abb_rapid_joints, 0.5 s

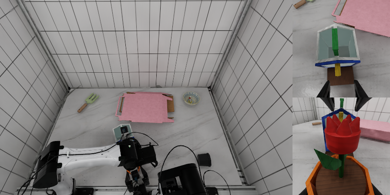R joints 100 111 28 42 77 37, 111 7 70, 93 33 -15, 34 -94 5, 62. L joints -76 99 78 -69 -45 -92, 193 33 167, 68 20 -70, 29 -96 0, 37. Camera -130 -64 898, 66 1 -75, 0 -100 -1
T_ROB_R: MoveAbsJ [99.8,110.6,28.2,41.6,77.4,36.9], vmax, fine, tool0;
T_ROB_R: g_MoveTo 61.6;
T_ROB_L: MoveAbsJ [-75.8,98.6,77.8,-68.8,-45.0,-91.5], vmax, fine, tool0;
T_ROB_L: g_MoveTo 37.3;

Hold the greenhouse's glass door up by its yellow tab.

T_ROB_R: g_MoveTo 21.3;
T_ROB_L: MoveAbsJ [-73.6,97.1,73.5,-64.7,-44.6,-89.9], vmax, fine, tool0;
T_ROB_L: g_MoveTo 37.1;
